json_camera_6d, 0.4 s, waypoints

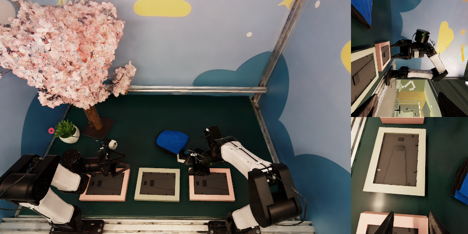R 56 223 825, -66 51 55, -3 -75 66, 48. L -207 183 771, 99 -8 7, 1 -65 -76, 84. Camera 868, 0 -64 -77
{"right": {"position": [0.056, 0.223, 0.825], "rotation": [-0.751, -0.418, -0.512, -0.030, -0.752, 0.658], "gripper": 0.048}, "left": {"position": [-0.207, 0.183, 0.771], "rotation": [-0.106, -0.755, 0.647, 0.006, -0.651, -0.759], "gripper": 0.084}}

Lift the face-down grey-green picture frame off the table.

{"right": {"position": [-0.043, 0.208, 0.838], "rotation": [-0.742, -0.451, -0.496, 0.034, -0.764, 0.645], "gripper": 0.049}, "left": {"position": [-0.207, 0.183, 0.771], "rotation": [-0.106, -0.756, 0.646, 0.006, -0.650, -0.760], "gripper": 0.084}}
